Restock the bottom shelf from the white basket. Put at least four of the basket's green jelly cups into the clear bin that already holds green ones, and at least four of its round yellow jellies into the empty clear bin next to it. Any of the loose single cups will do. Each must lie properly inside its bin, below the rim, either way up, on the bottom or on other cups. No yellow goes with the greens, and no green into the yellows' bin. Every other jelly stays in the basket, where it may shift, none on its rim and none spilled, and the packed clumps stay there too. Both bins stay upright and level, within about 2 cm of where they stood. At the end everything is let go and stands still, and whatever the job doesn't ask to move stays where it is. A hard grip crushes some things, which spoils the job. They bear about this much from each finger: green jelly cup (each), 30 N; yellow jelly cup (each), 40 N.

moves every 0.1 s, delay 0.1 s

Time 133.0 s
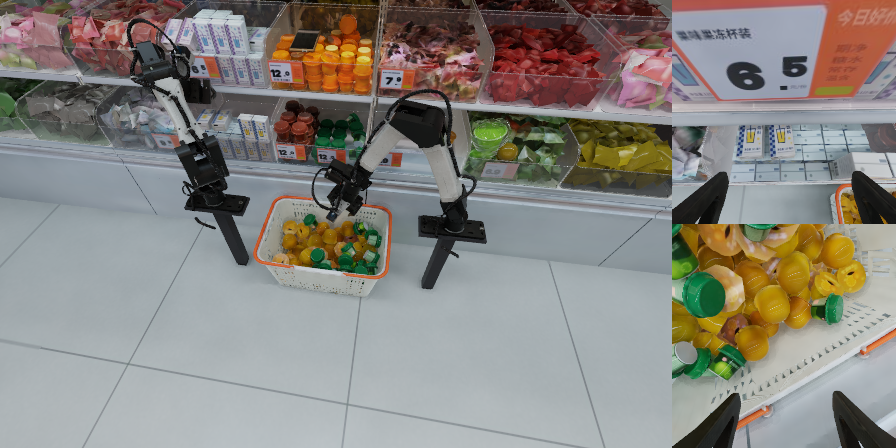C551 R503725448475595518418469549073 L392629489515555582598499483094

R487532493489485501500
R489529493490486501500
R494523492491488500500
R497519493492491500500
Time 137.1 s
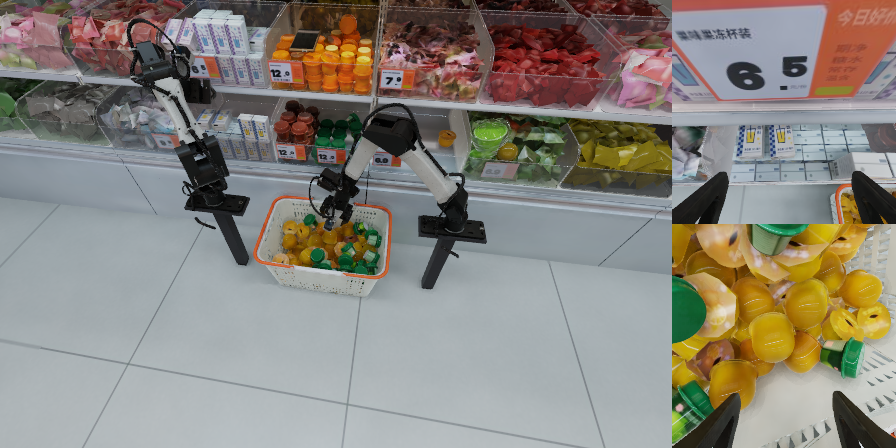C551 R496744450474597500410476535073 L392629489515555582598499483094

R502527484493501498500
R492528489496501501500
R488532490497501502500
R488532489497500502500
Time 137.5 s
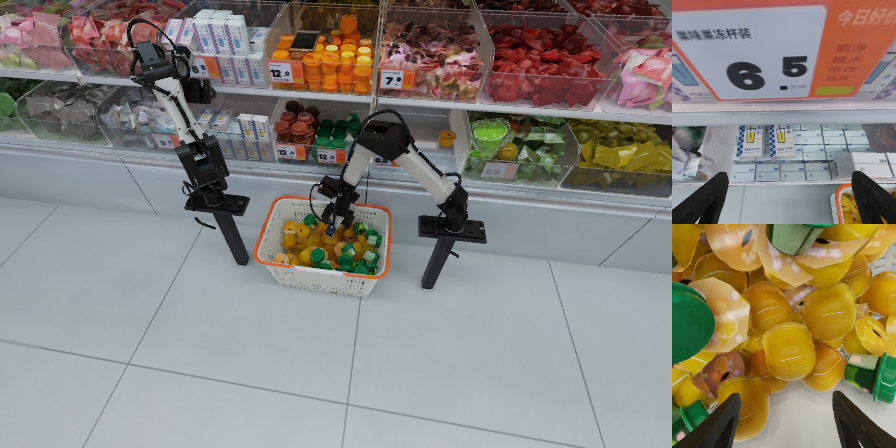C551 R497753448477597497409480536073 L392629489515555582598499483094

R490529489497500501500
R494518489497501501500
R496514489497501501500
R496513490
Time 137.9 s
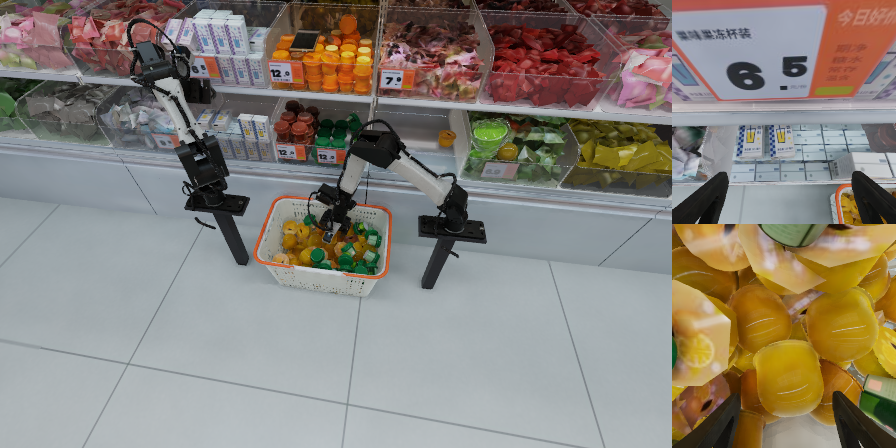C551 R495761448476597497409479536073 L392629489515555582598499483094

R497516489
R500516488497500499500
R501514487497500498500
R499511488497500499500
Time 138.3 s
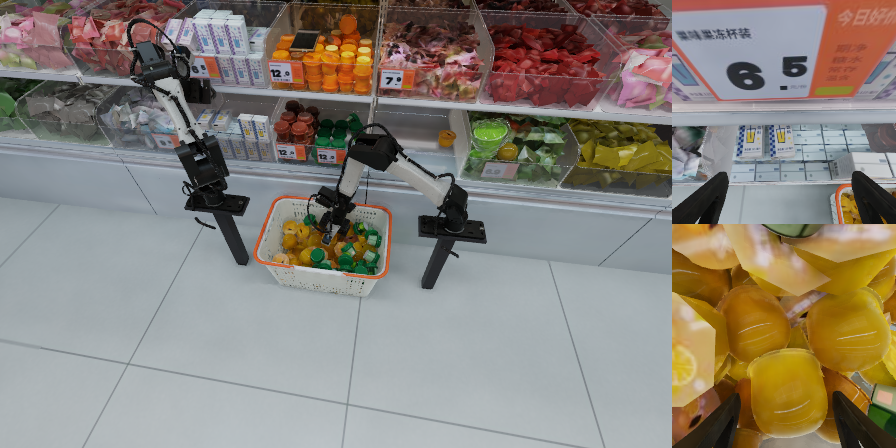C551 R493765448476597497409478536073 L392629489515555582598499483094

R501508492498501498500
R505506494499502498500
R507505496499502497500
R508505495499502497500
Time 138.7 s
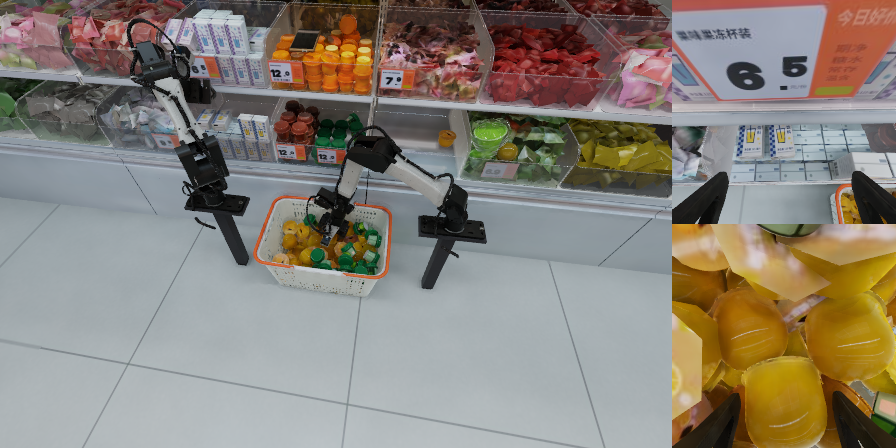C551 R492766448476597497409478536073 L392629489515555582598499483094

R508505495499502497500
R508505495499502497500
R508505495499502497500
R508505495499502497500
R508505495499501497500
R507505495
R506504496
R506504496
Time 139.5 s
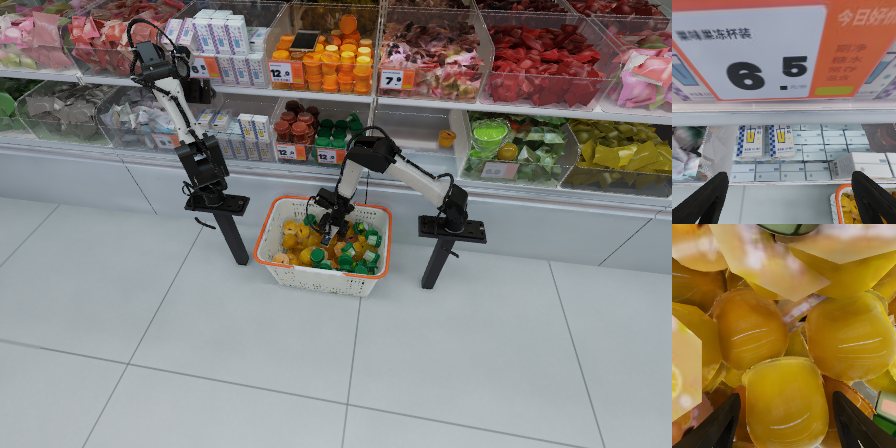C551 R493766448476597497409478537073 L392629489515555582598499483094

R505503496
R505503496
R505503496
R505503496
R505504496
R505503497
R505502497
R504501498
R504501498
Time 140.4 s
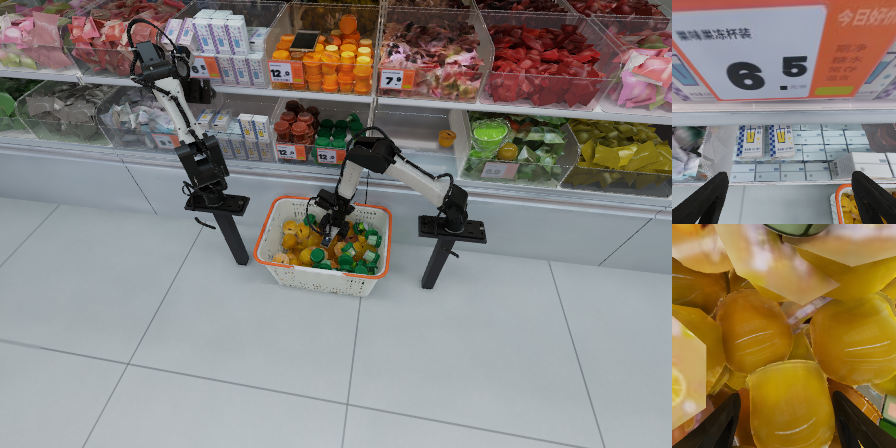C551 R493767448477597497409479537073 L392629489515555582598499483094

R503501498
R504501498
R504501498
R504501498
R504501498
R503501498
R503501498
R503501498500500499495
R503501498500500499495
R504501498500500499494
R503501498500500499494
R503501498500500499494
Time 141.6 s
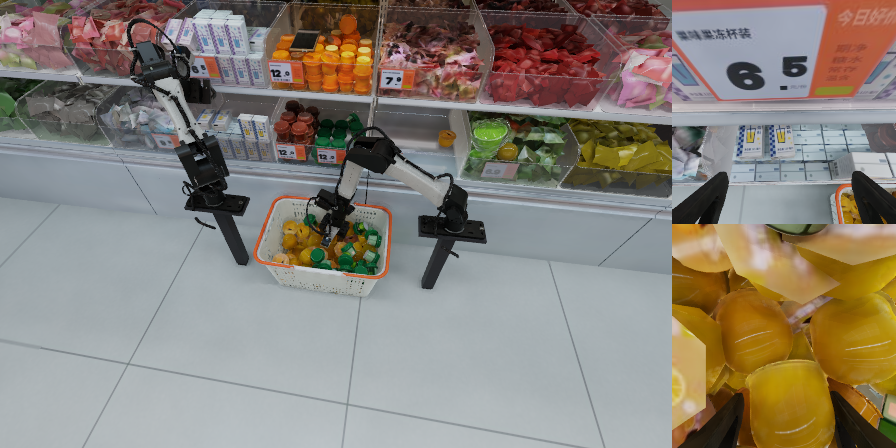C551 R493767448477597498409479537066 L392629489515555582598499483094

R503501498499500499494
R503501497499500499494
R503501497499500499494
R504501497499500499494
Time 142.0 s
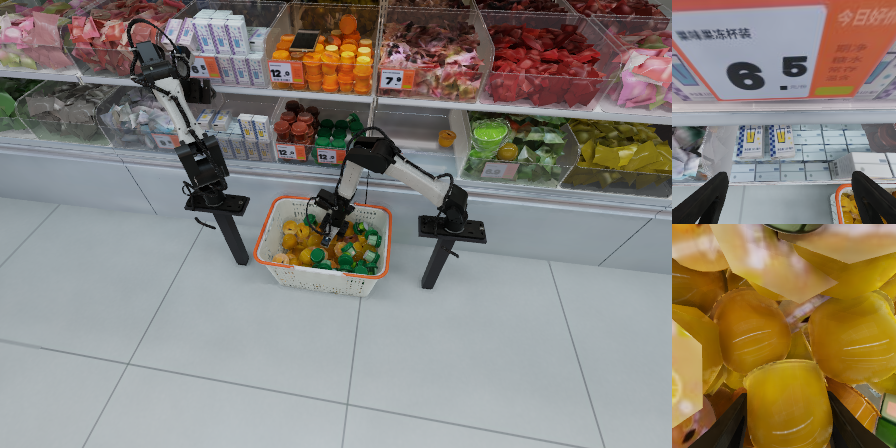C551 R493767448476597498410479537058 L392629489515555582598499483094

R505501497499500499494
R505501497499500498495
R505501497499500498495
R505487497500501499507
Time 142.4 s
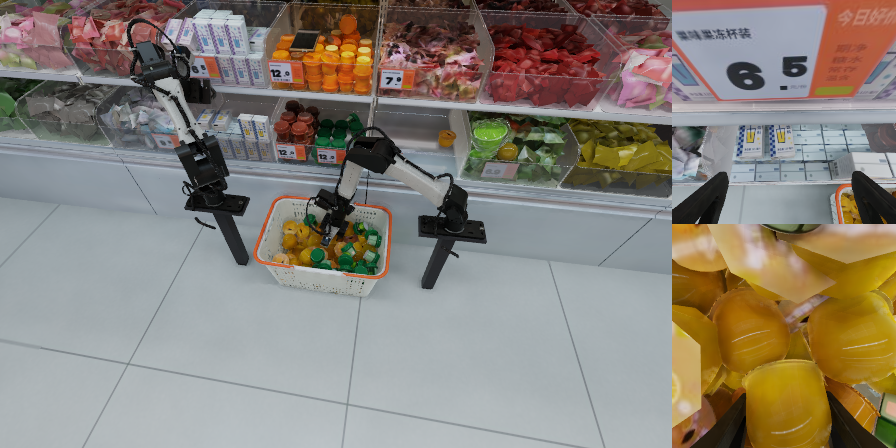C551 R493767448476597498410479537057 L392629489515555582598499483094

R505473498502502499500
R509463497502504497500
R509453499503505497500
R503440506506509500500
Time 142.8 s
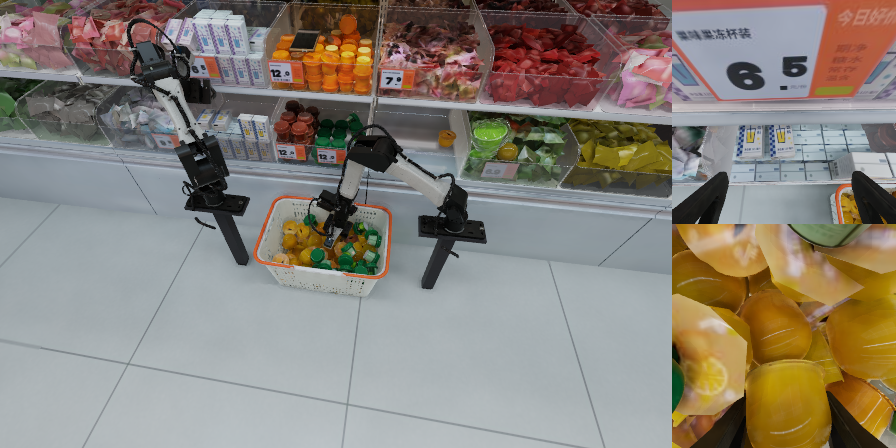C551 R498765446481598498409483539057 L392629489515555582598499483094

R501432508508511503500
R505423507510515504500
R510419507511517503500
R516417506513520503500
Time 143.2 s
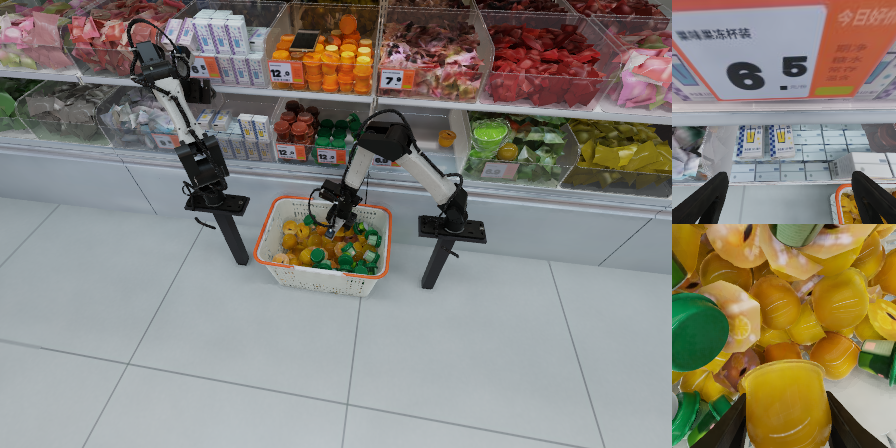C551 R502748446482598507414481548057 L392629489515555582598499483094

R519418507514522503500
R525420507515523504500
R530422507515524504500
R534423508516525504500
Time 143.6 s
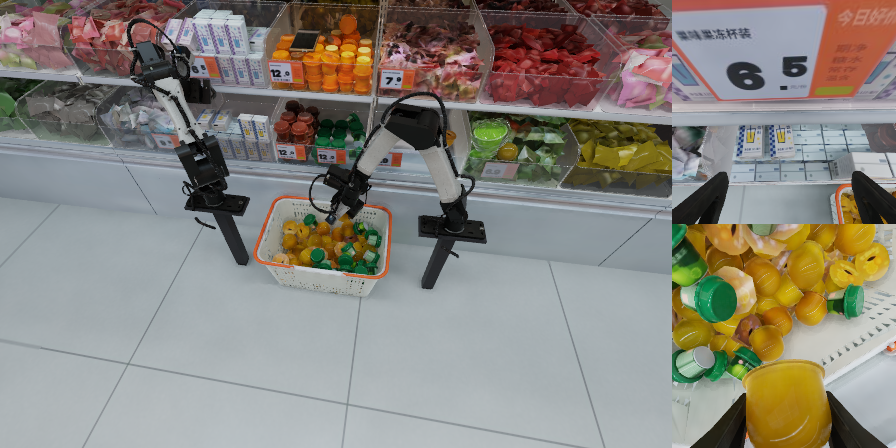C551 R508724446482596522425472560057 L392629489515555582598499483094

R535423509517525504500
R537425509517525505500
R541426510518525505500
R540426511518525507500
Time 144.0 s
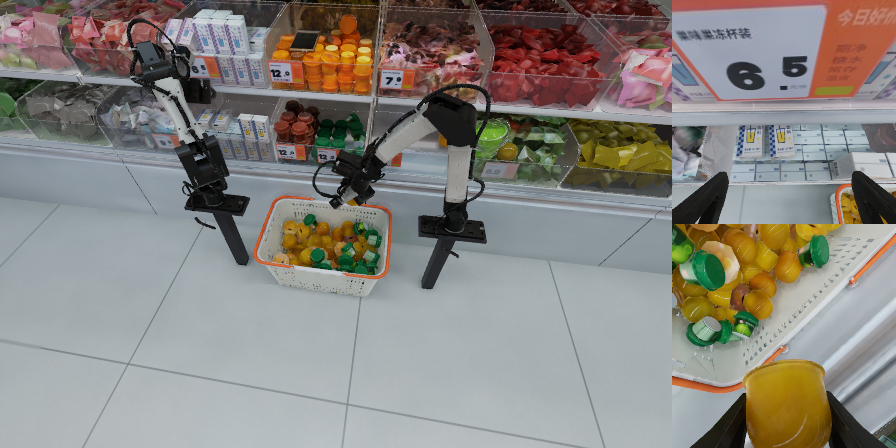C551 R516702447485591539442460571057 L392629489515555582598499483094

R538425513519525508500
R539426514519525509500
R540425516520525510500
R539426519520525511500
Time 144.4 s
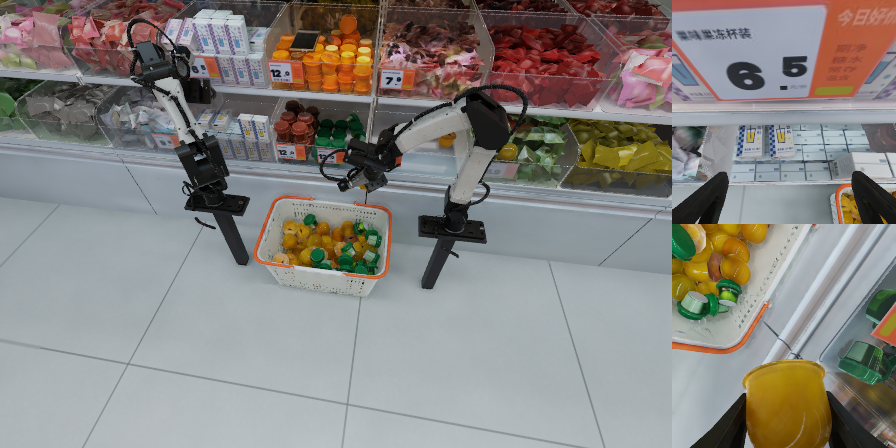C551 R527684448492583555460447575057 L392629489515555582598499483094

R539427521521524512500
R539435523520524511500
R540441525520523511500
R539447527520523511500
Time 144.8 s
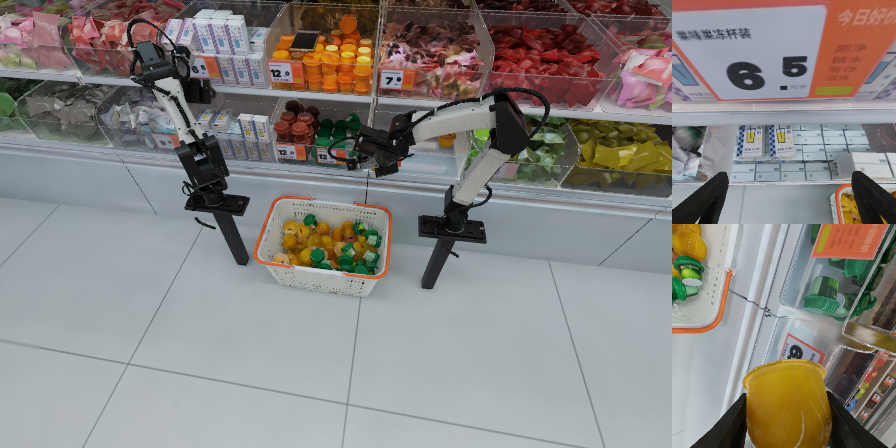C551 R536670452497575567479435572057 L392629489515555582598499483094

R539450530520524511500
R539458531520524510500
R539465531520524509500
R537471533521524510500
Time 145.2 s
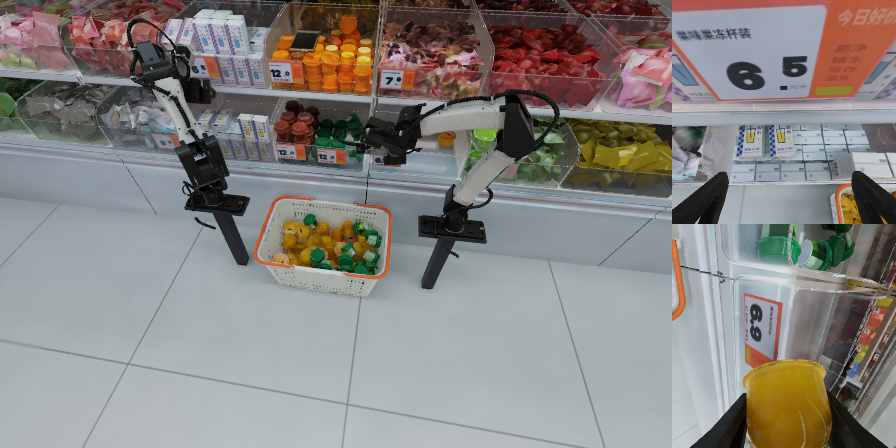C551 R547662459511565576499424565057 L392629489515555582598499483094

R535475534521524510500
R533484532519523507500
R528489529518520505500
R521492524515516503500
